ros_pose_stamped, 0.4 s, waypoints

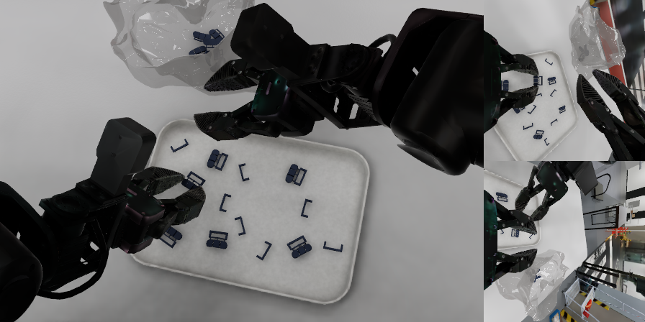R 520 100 134, 25 75 -61, 96 -28 4, 37. L 444 135 35, 51 -39 -77, -56 -83 4, 27. Camera 152 -6 852, 37 8 -92, 3 -100 -7
right_pose: {position: {x: 0.5200, y: 0.0999, z: 0.1338}, orientation: {x: -0.713, y: -0.546, z: -0.363, w: 0.248}}
right_gripper: {position: 0.0368}
left_pose: {position: {x: 0.4437, y: 0.1345, z: 0.0354}, orientation: {x: 0.901, y: -0.267, z: 0.320, w: 0.119}}
left_gripper: {position: 0.0273}

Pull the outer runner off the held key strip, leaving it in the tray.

right_pose: {position: {x: 0.4891, y: 0.0857, z: 0.1056}, orientation: {x: -0.657, y: -0.631, z: -0.311, w: 0.273}}
right_gripper: {position: 0.0371}
left_pose: {position: {x: 0.4437, y: 0.1389, z: 0.0408}, orientation: {x: 0.839, y: -0.392, z: 0.331, w: 0.179}}
left_gripper: {position: 0.0160}
